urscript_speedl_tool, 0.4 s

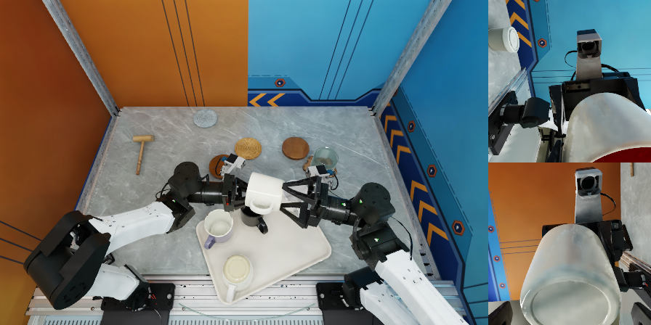R 96 568 272, -97 2 26, -1 100 -8, 92. L 34 605 298, 100 1 -5, 0 -100 -3, 11. Camera 847, 0 84 55, 100 0 0

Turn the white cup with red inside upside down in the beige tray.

speedl(in_tool([-0.001, 0.002, 0.030, 0.00, 0.00, 0.00]), a=5) # right
rq_move(0) # right
speedl(in_tool([0.000, 0.000, 0.000, 0.00, 0.00, 0.00]), a=5) # left
rq_move(255) # left
